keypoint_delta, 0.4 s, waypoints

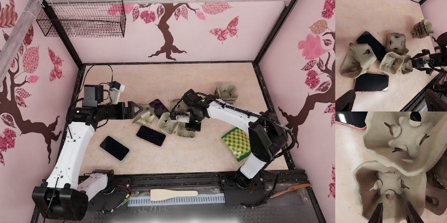R 110 846 390, -20 98 5, 14 -2 99, 28. L -148 679 390, 62 64 45, 78 -56 -28, 92. Camera 917, 0 87 49, 100 0 0

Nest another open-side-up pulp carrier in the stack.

R496527501499498499497501490 L500500500503497499496502502
